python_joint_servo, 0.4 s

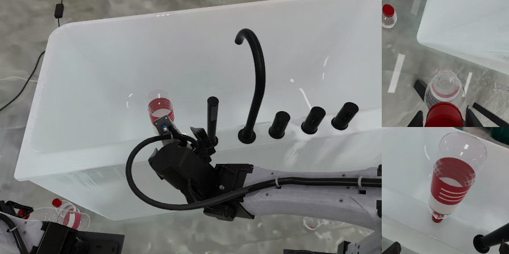R joints 73 96 60 0 43 12, 237 81 743, 82 38 -43, 51 -83 22, 91. L joints 87 115 49 -42 30 55, 96 522 522, 48 -29 -83, 46 -72 52, 38. Camera -84 -4 1285, 56 8 -83, 9 -100 -4
right.servo_j([1.272, 1.671, 1.044, -0.002, 0.742, 0.201])
right.gripper.move(0.091)
left.servo_j([1.513, 2.005, 0.847, -0.732, 0.529, 0.963])
left.gripper.move(0.038)

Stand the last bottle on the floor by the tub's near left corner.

right.servo_j([1.247, 1.684, 1.051, 0.052, 0.708, 0.222])
right.gripper.move(0.092)
left.servo_j([1.555, 2.192, 0.824, -0.485, 0.464, 1.047])
left.gripper.move(0.028)
